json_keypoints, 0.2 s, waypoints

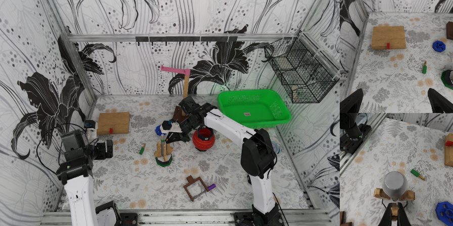R 300 73 174, -25 73 -63, 95 31 -1, 10. L 245 357 240, 74 0 -67, 0 -100 0, 91. Camera -143 68 919, 63 0 -78, -1 -100 0
{"right": {"points": [330.0, -14.6, 249.9, 286.2, 68.8, 174.0, 314.6, 78.0, 173.7]}, "left": {"points": [156.7, 357.4, 321.2, 245.3, 301.5, 240.5, 245.7, 412.6, 240.4]}}

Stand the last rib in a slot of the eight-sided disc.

{"right": {"points": [328.3, -14.0, 251.6, 290.1, 71.4, 175.8, 309.1, 77.6, 175.8]}, "left": {"points": [156.6, 357.5, 321.2, 245.3, 302.0, 240.4, 245.5, 412.6, 240.4]}}
